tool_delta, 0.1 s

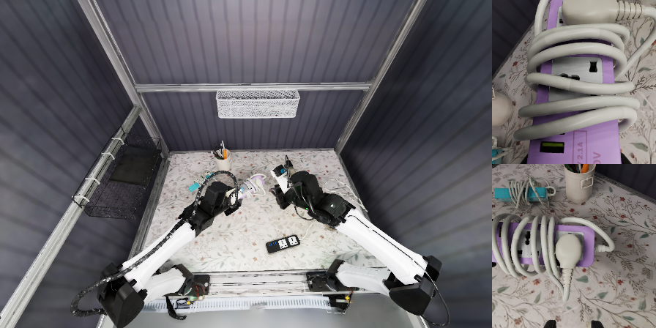R 110 618 371, -51 59 63, 78 0 62, 23. L -45 686 383, 46 58 67, 55 40 -73, 49. Camera 912, 0 78 63, 100 1 0

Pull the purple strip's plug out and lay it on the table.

R500499499500500500499 L513492500503506500461
